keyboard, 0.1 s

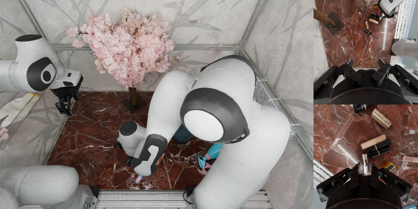R -111 832 306, 0 100 -1, 67 0 74, 32. L -389 544 449, -2 100 1, 2 1 -100, 85. Camera 872, -1 76 65, 100 1 0

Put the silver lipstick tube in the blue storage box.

R> f4
